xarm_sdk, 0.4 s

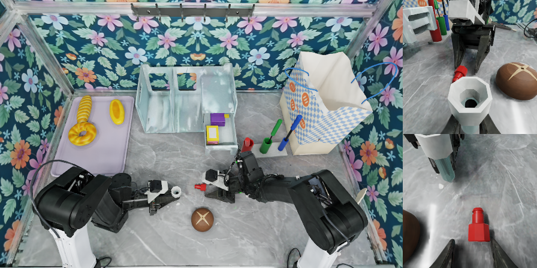R 282 -42 16, 6 81 -58, 100 -9 -3, 45. L 253 76 44, 19 -96 -22, -98 -19 0, 21. Camera -5 -2 853, 53 -1 -85, 0 -100 1
right.set_servo_cartesian([282.2, -41.9, 16.2, -177.2, -54.3, 82.3])
right.set_gripper_position(413)
left.set_servo_cartesian([252.7, 76.0, 43.7, -179.6, -77.3, -79.2])
left.set_gripper_position(195)

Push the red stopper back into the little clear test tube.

right.set_servo_cartesian([290.7, -29.9, 14.1, -180.4, -54.5, 84.6])
right.set_gripper_position(422)
left.set_servo_cartesian([252.9, 75.9, 44.0, -179.6, -77.3, -79.3])
left.set_gripper_position(97)
